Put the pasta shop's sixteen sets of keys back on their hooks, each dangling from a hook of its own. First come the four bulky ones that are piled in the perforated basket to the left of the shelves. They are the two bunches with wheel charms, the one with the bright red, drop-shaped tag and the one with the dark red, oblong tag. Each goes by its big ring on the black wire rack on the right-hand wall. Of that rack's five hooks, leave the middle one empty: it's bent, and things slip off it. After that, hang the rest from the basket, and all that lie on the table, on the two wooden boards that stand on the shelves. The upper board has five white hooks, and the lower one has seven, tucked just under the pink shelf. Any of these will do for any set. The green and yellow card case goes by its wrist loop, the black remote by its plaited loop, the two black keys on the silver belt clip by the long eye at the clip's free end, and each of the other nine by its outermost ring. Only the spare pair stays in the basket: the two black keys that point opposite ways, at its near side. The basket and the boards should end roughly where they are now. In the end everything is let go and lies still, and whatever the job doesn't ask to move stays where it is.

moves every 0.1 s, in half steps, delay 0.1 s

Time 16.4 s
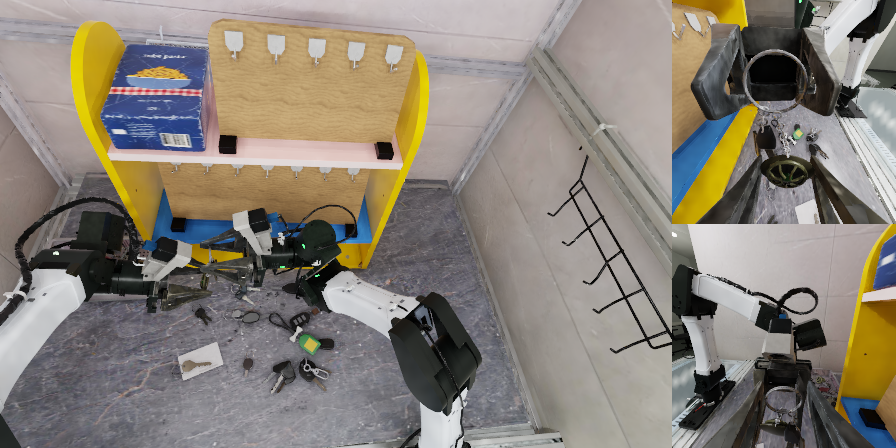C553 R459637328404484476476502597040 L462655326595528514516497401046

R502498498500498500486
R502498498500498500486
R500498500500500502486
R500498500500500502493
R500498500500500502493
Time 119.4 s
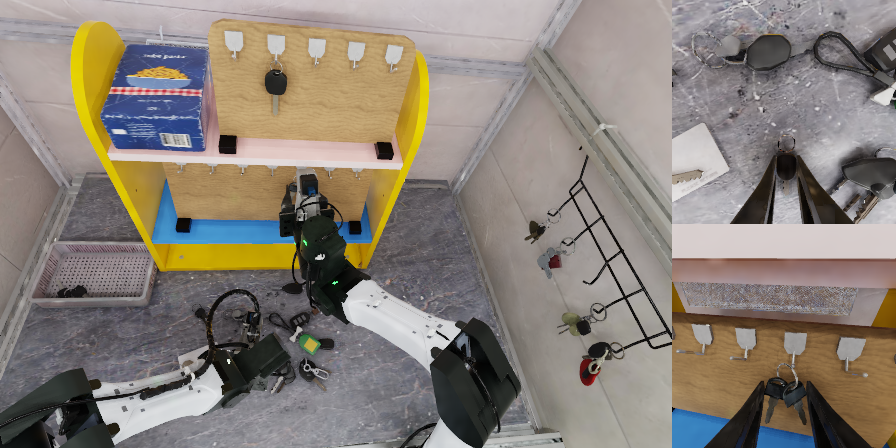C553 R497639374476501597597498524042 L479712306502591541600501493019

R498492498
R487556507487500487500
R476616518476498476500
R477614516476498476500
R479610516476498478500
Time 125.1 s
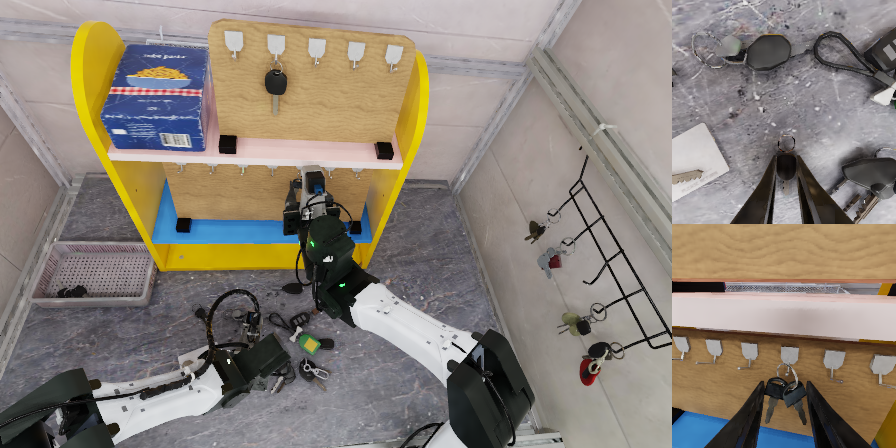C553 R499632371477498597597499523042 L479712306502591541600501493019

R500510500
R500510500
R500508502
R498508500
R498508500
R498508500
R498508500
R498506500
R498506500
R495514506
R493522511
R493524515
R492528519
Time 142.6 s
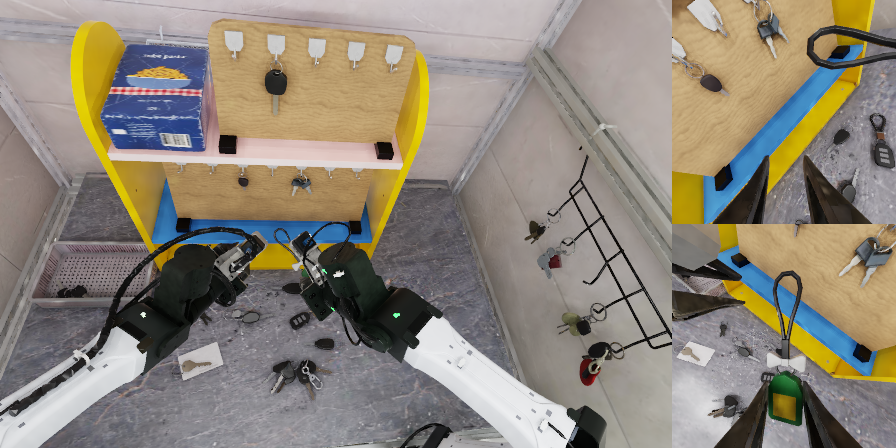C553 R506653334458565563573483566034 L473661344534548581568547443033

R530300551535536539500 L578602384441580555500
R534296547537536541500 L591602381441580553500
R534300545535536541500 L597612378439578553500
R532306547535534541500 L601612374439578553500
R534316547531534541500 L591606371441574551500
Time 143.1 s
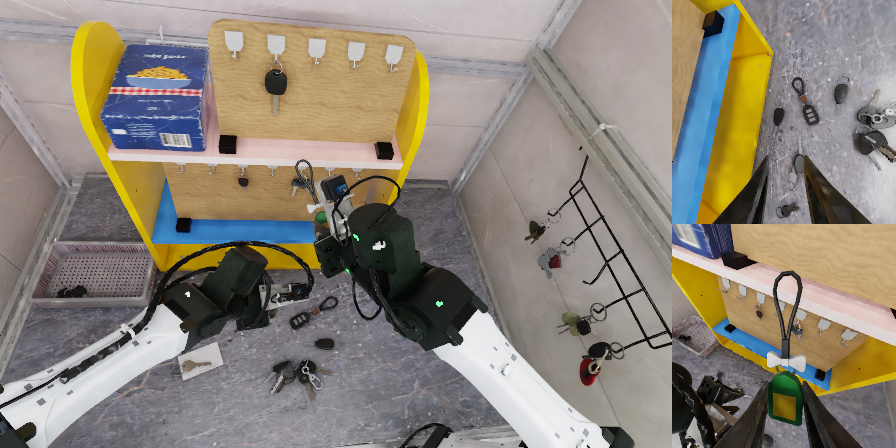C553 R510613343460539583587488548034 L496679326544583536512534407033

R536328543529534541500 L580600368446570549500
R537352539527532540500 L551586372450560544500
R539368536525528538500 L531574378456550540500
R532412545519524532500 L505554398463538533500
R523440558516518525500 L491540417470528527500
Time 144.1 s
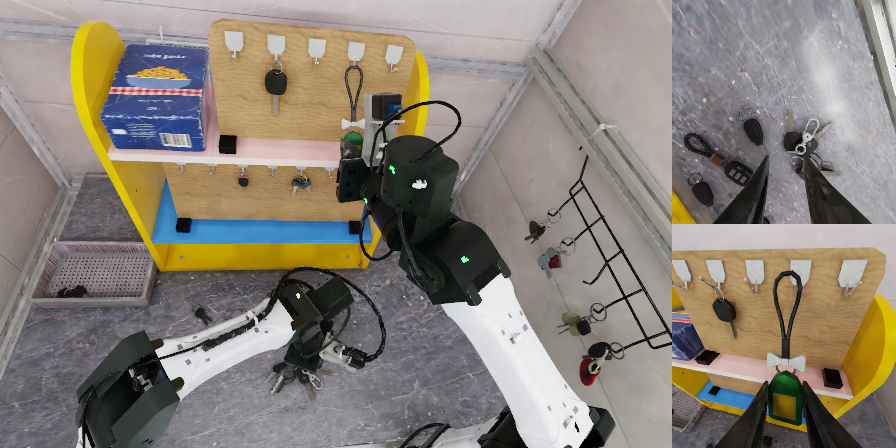C553 R516591357473520594596500528034 L515696305527596495467504406033

R497464510513500517500 L475510468487506513500
R497464510513500515500 L476510472489506511500
R499468510511502515500 L482508478491504509500
R499472508509502513500 L487508485494502505500
R497478506507502511500 L491506491
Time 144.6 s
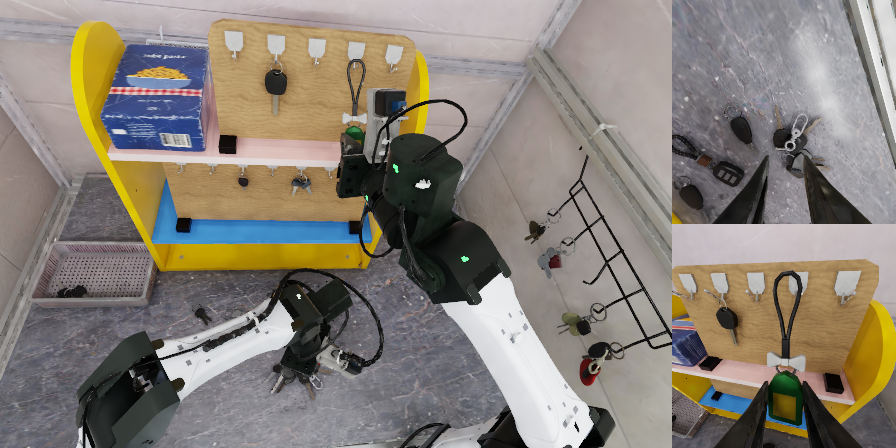C553 R516588358472516595596504528034 L513697302523597490464498407033

R500484504505500506500 L496504496
R500488502 L496504498
R502492500 L498504500
R500496498 L498504500
L498504500
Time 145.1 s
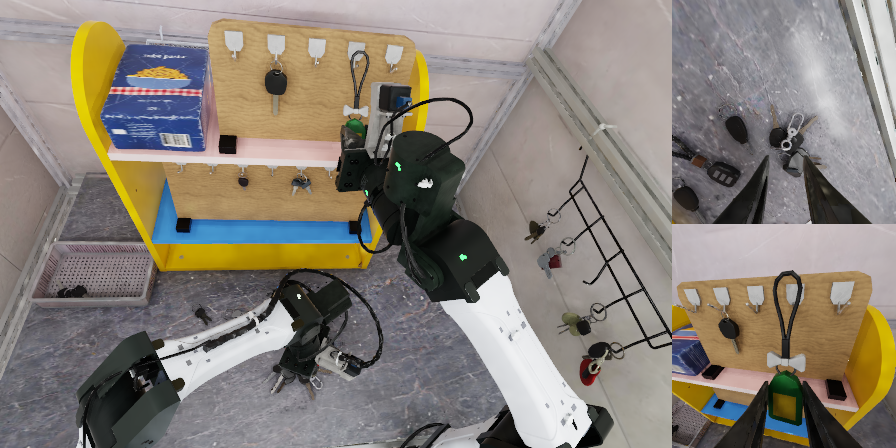C553 R516586359472512595596506528034 L512697302522597489464497407033

L498504500
hold
hold
hold
hold
hold
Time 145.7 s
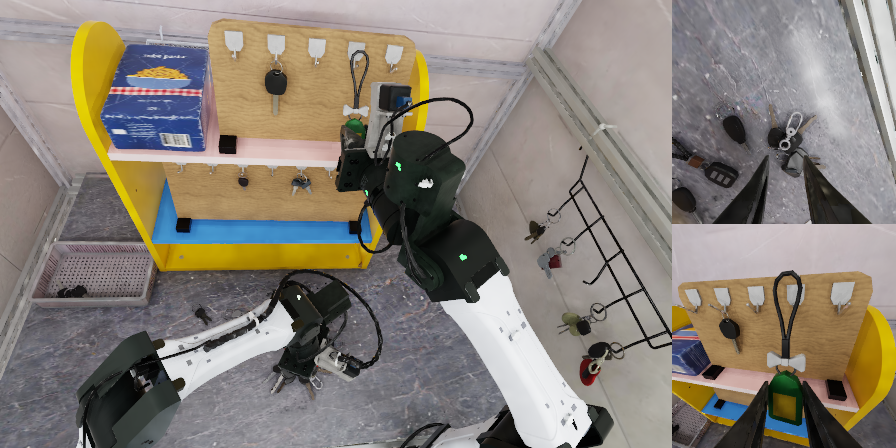C553 R516586358472512595596506528034 L512697301522597488464497407033

hold
hold
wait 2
R501510508 L500504500500510500500
R502518518 L502506496500520500500
R502522524 L503510494500534500500
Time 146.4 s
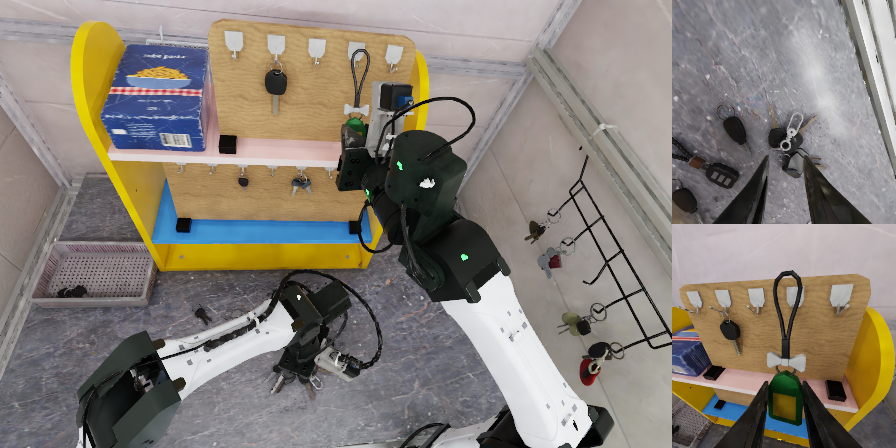C553 R516586359471512595596507528034 L512698301522597488461497408033

R498526526 L505508492502542500500
R492526521 L507504491502548500500
R491522515 L507500491502552498500
R493516511 L509510487500542498500
R495512508 L509524485500534498500
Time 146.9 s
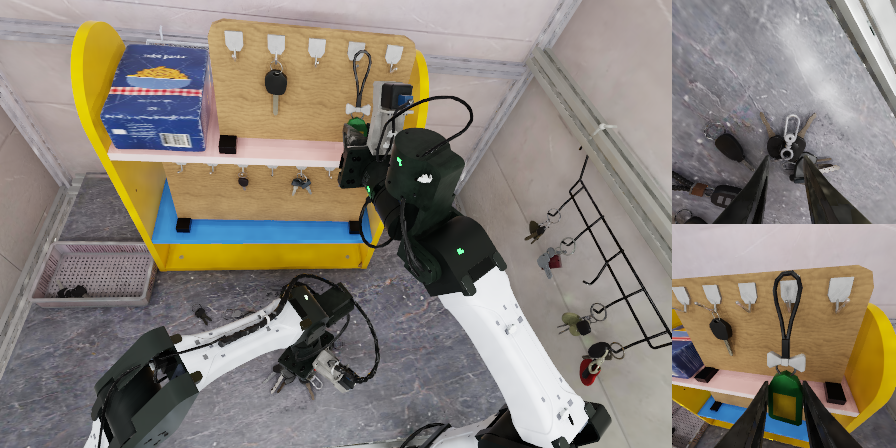C553 R517587361472513595596507527034 L513702300518597483439498421033

R497512508 L517530489502520496500
R497512506 L522532496505512492500
R500506504 L515528493502508496500
L503524488498504502500
L501512490
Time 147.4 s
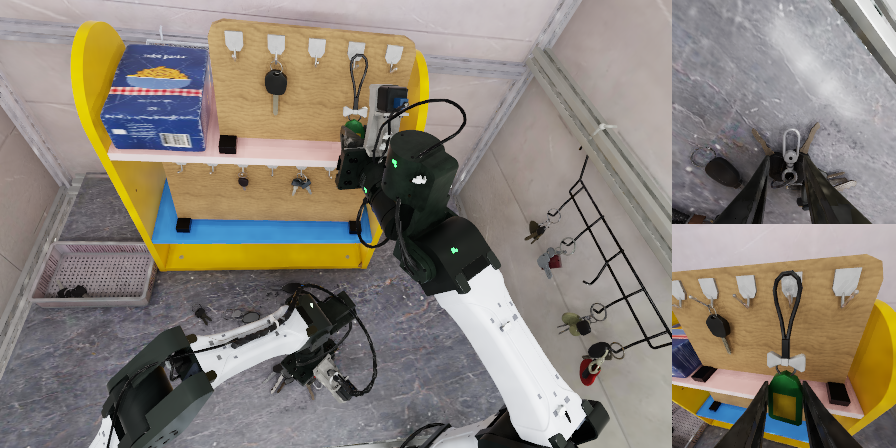C553 R516589362472513595596506528034 L515708299517597482433499426033

L499506490
L499502492
L499500494
L499500494
L499500494
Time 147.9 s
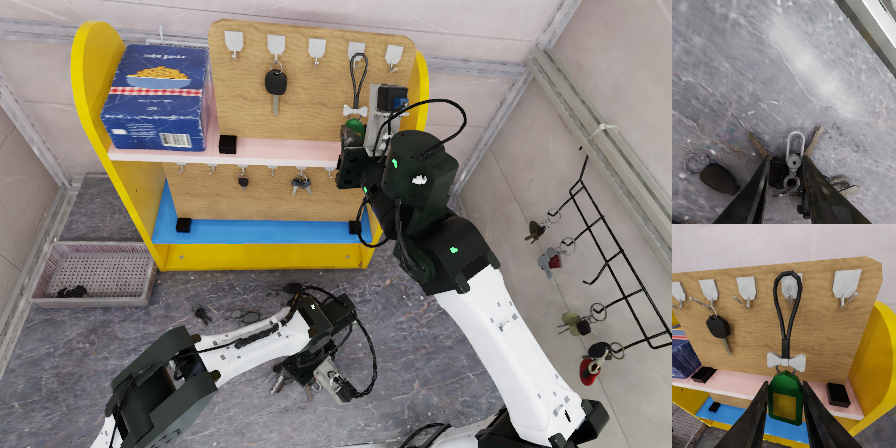C553 R516589362472512595596506528034 L515709299517597482433498426033

L499500494
L499500494
L498500496
hold
hold
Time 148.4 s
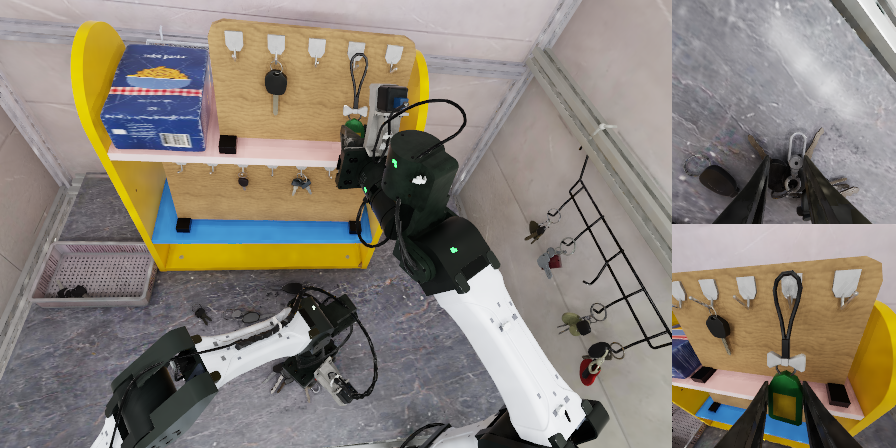C553 R516589362472512595596506528034 L515709298517597482433498426033

hold
R500502502 L496502498500504500500
R499504506 L494502495500506500500
R499506508 L494502495500508500500
R497508510 L494502495500510500500
R495508512 L494500497500510500500
R495506512 L492500495500510500500
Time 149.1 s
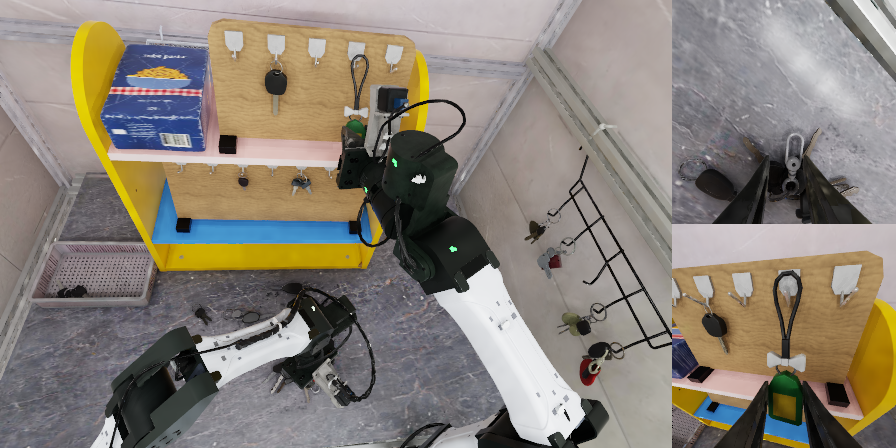C553 R517590363472513595596506527034 L514709297516597481430498429033

R495508516 L494500497500506500500
R494512518 L496500498
R492516521 L496500500
R490520521 L494500499
R490522519 L496500500
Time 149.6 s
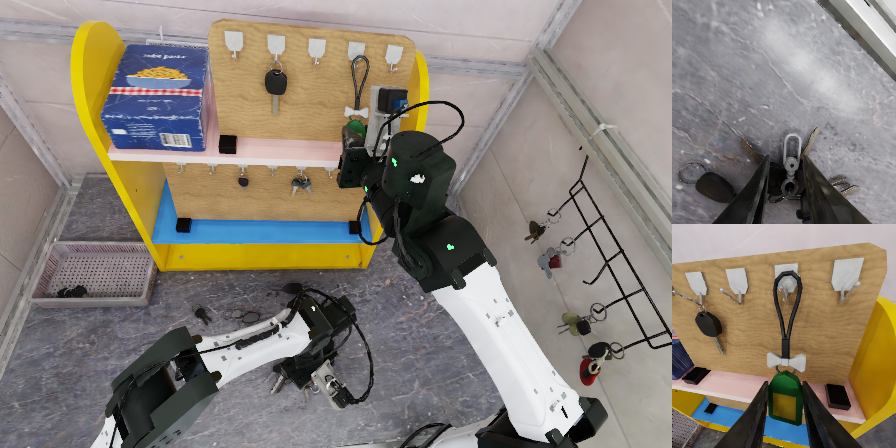C553 R517592365472513595596506527034 L514709297516597480427498431033

R490524517 L496500500
R493514513
R493504509
R495496506
R494498505 L498500504
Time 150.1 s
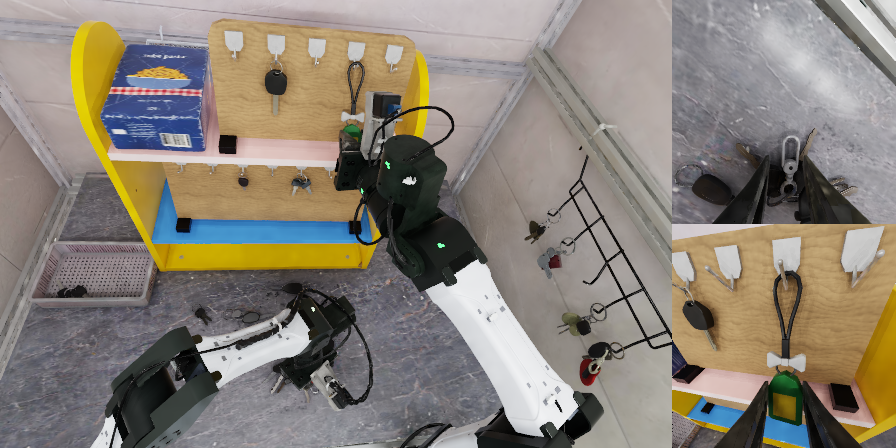C553 R516595366472513595596506527034 L514710296516596478427497432033

R495500506 L499498506
R495502506 L501496508
R495502506 L505494508
R496504504 L505492508
R496504504 L505492508
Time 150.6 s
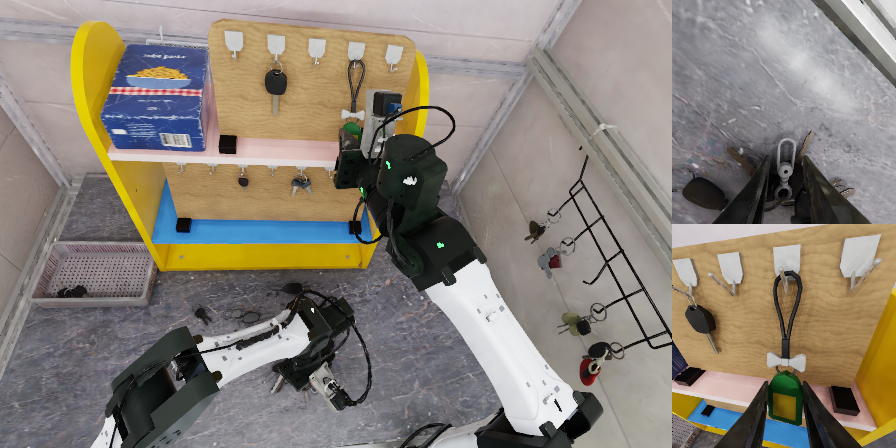C553 R516595367472512595596506527034 L513710296515597478427496432033

R498502502 L505492506
L505492506
L506492505
L506492505
L508490505
L508486505502500496500
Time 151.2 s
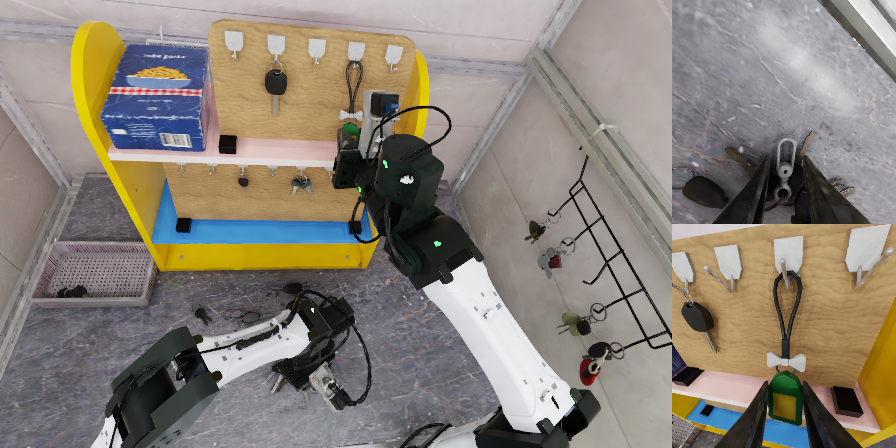C553 R516595367472513595596506527034 L513710296514597479427496432033

L506486503
L504490500
L502490500
L502490500
L502490500
L504490498
L504492498
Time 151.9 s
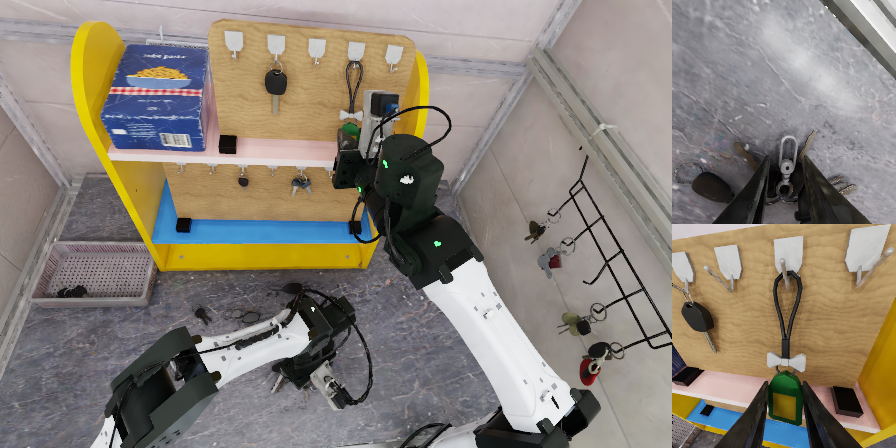C553 R516595367472513595596506527034 L513709297515597481427498431033

L502494498
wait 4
L500502498
L498506498
L498506498
L498506498
L498506496
L498506496
L498506496
L496506496
L496506496
L496506496
L498504496
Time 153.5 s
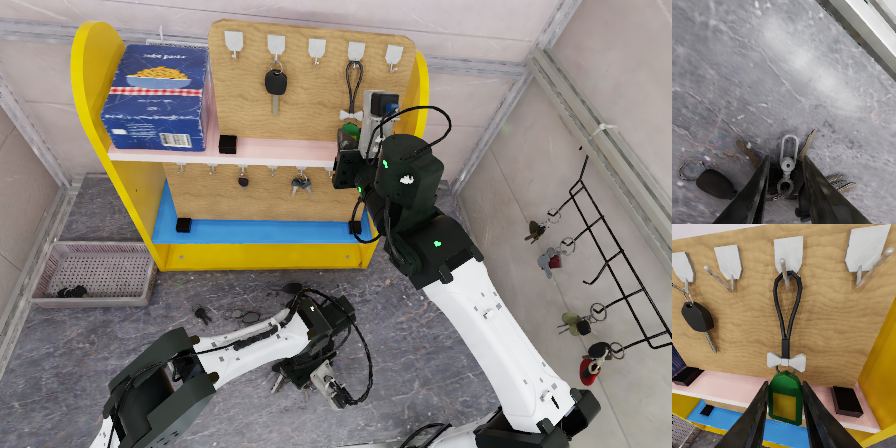C553 R516595367472513595596506527034 L513709297516597481427498432033

hold
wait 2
L500502500498500502495
L500502500498500502495
L500502500500500502490
L502502502500500500490
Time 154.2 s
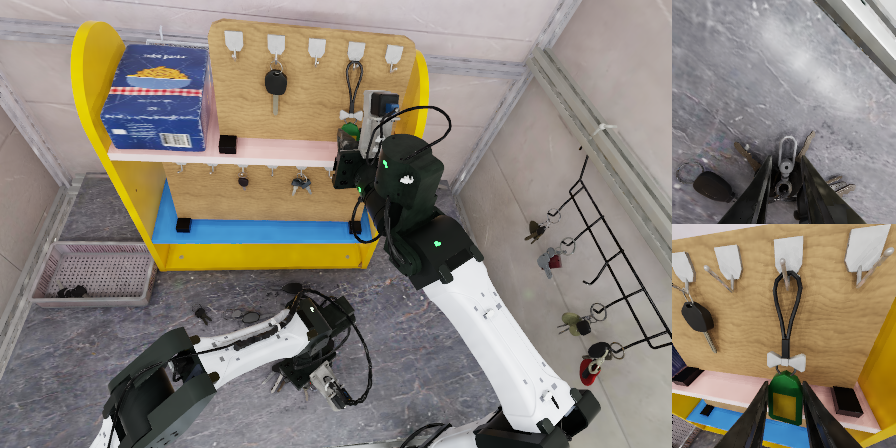C553 R516595367472513595596506527034 L513709297516597480427498432025

L502502502500500500490
L502502502500500500490
L502502500500500500491
L502502502500500500492
L502502502500500500495
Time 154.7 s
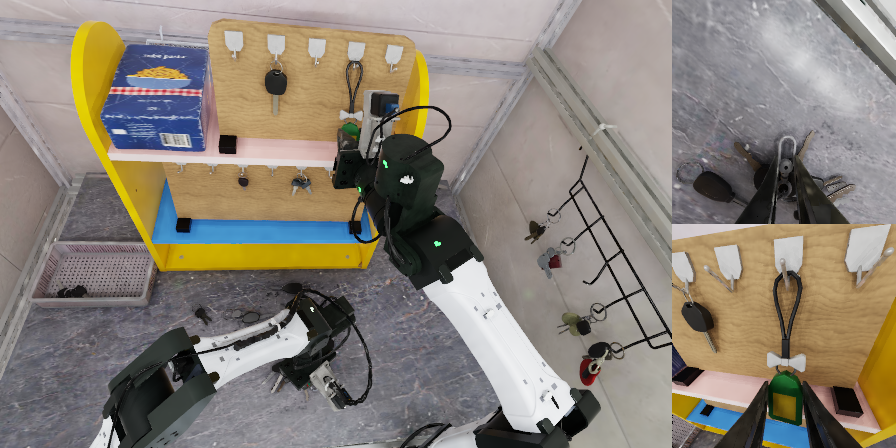C553 R516595367472513595596506527034 L513709297516597480427498432015

L502500502500500500495
L502502500500500500505
hold
hold
L498504500
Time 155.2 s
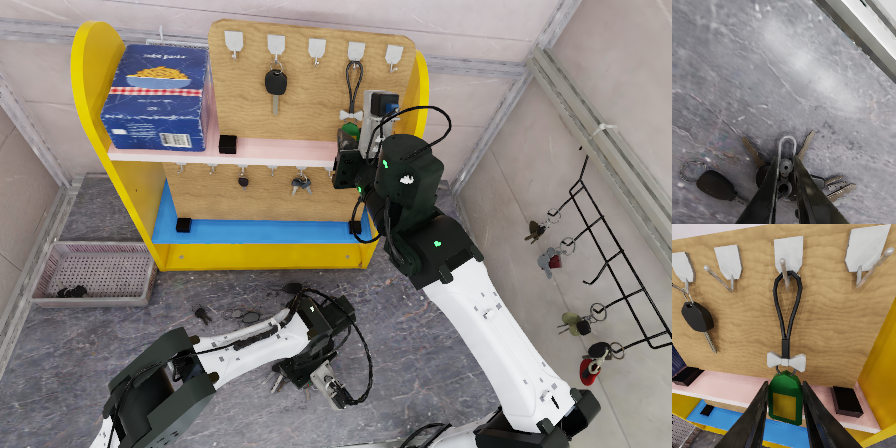C553 R516595367472513595596506527034 L514709297516597480427498432015

hold
hold
hold
hold
hold
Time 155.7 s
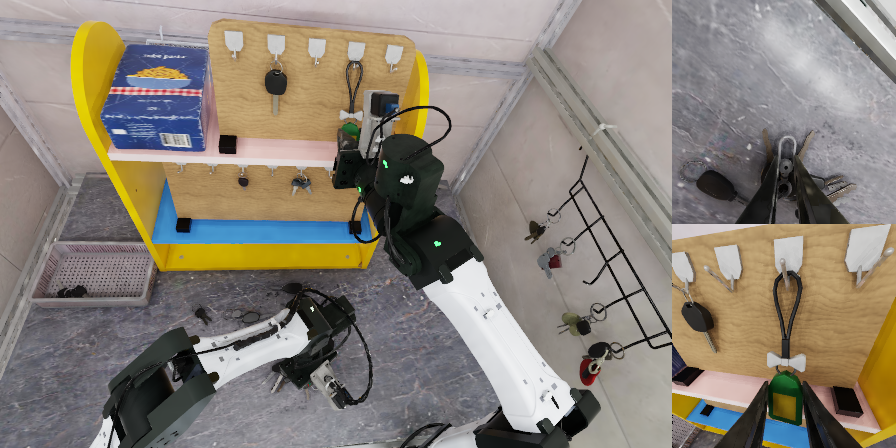C553 R516595367472513595596506527034 L514709297516597480427498432015

R500500498500500500515
R500500498500500500515
R500500498500500500510
R502500500
hold
